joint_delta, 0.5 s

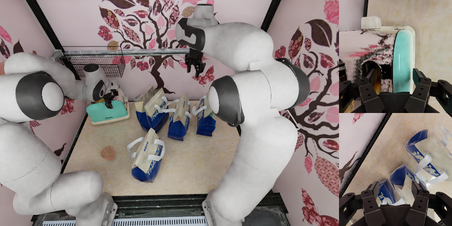R joints 34 11 -28 -94 8 103 14, 604 -201 370, -2 5 -100, -82 -58 -1, 58. L joints 9 8 -7 -133 11 155 26, 577 329 171, 24 7 -97, -95 -21 -25, 64. Camera -133 -54 881, 65 -1 -76, -2 -100 -1

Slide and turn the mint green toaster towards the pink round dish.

R500500500500500500500499 L499499496503485490492501
